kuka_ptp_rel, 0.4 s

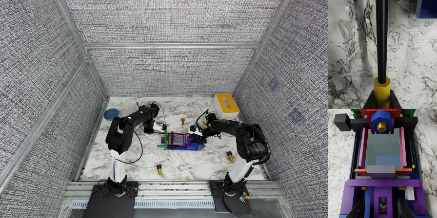R joints 9 103 55 -34 -48 -74, 291 -132 56, -2 74 -67, 100 -3 -7, 41. L joints -24 118 87 -59 -3 68, 352 157 46, 1 4 -100, -100 4 -1, 16. Camera -138 52 897, 64 0 -77, 0 -100 -1

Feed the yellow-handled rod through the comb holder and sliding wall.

R: PTP_REL {A1 0.07, A2 -0.31, A3 -0.19, A4 -0.25, A5 0.06, A6 -0.18}
R: GRIP(42.2)
L: GRIP(0.0)
